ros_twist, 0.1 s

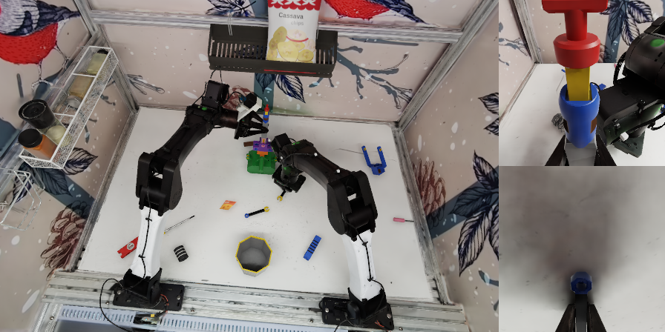R 390 -95 15, 1 0 -100, -51 -86 -1, 8. L 492 2 232, -1 -97 -26, -100 1 0, 18. Camera -92 14 935, 53 3 -85, 8 -100 1

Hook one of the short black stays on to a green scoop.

right_twist: {linear: {x: -0.012, y: 0.015, z: 0.117}, angular: {x: -0.11, y: -0.21, z: 0.39}}
right_gripper: {position: 0.000}
left_twist: {linear: {x: 0.000, y: 0.000, z: 0.000}, angular: {x: 0.00, y: 0.00, z: 0.00}}
left_gripper: {position: 0.000}
